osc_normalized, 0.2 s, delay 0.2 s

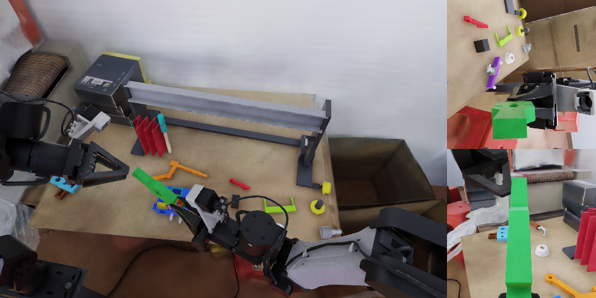R 167 91 150, 34 94 0, 94 -34 0, 14. L 185 200 219, 19 -89 -42, -19 -45 87, 41. Camera -49 -39 673, 57 10 -81, 17 -99 0

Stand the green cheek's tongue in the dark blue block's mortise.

[0.005, -0.002, -0.003, 0.000, 0.000, 0.000, 1.00, -0.015, -0.038, -0.031, 0.010, 0.023, -0.023, 0.09]
